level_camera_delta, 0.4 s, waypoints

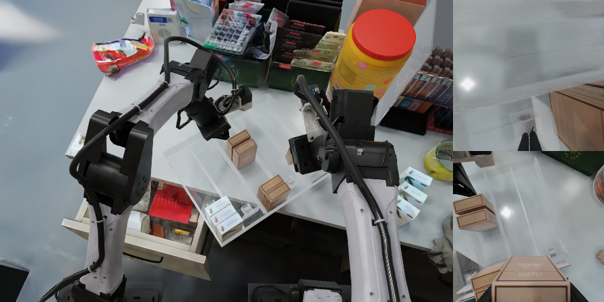R 159 650 313, -12 85 51, 96 -3 27, 54. L -6 816 423, 45 89 -9, 38 -28 -88, 0. Camera 860, 0 91 42, 100 0 0

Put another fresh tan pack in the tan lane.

R437514501502473501488 L485525497497500509500
